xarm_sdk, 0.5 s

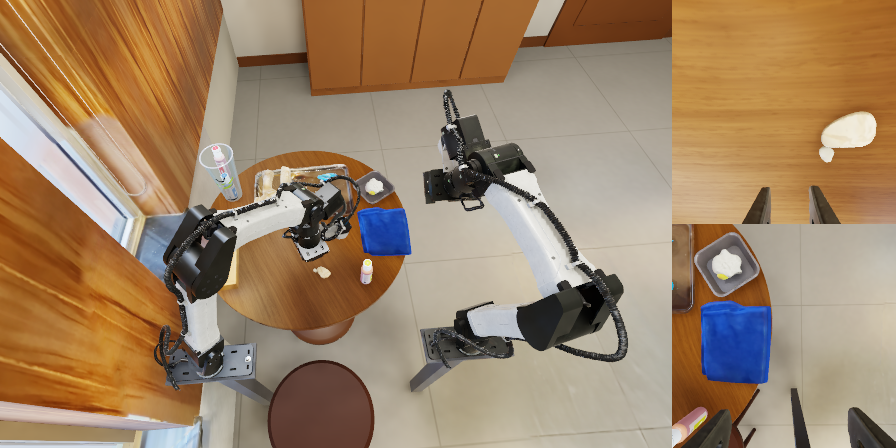R 284 -262 249, 47 0 -88, 0 -100 0, 69. L 249 59 57, 3 4 -100, -92 -39 -4, 23. Camera -193 2 900, 53 -2 -85, -7 -100 -3
right.set_servo_cartesian([283.9, -262.4, 248.9, -179.7, -28.1, -0.3])
right.set_gripper_position(627)
left.set_servo_cartesian([248.8, 59.0, 57.2, -177.4, 1.2, -67.1])
left.set_gripper_position(207)

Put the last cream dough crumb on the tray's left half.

right.set_servo_cartesian([283.8, -262.4, 249.1, -179.7, -28.1, -0.3])
right.set_gripper_position(628)
left.set_servo_cartesian([226.9, 53.3, 41.2, -179.5, 0.1, -74.3])
left.set_gripper_position(213)
